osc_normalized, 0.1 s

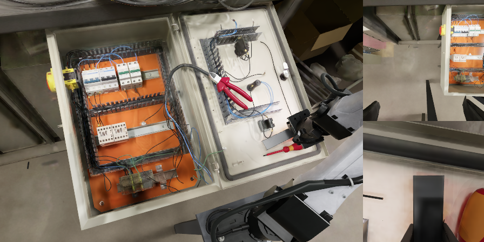R 195 -533 -150, 20 -27 -94, -98 -15 -16, 29. L 278 275 318, 47 1 -88, -2 -100 -2, 92. Camera 56 1 549, 34 -25 -91, -30 -94 15

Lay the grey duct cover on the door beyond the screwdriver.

[0.000, 0.000, 0.000, 0.000, 0.000, 0.000, 0.69, 0.000, 0.000, 0.000, 0.000, 0.000, 0.000, -1.00]
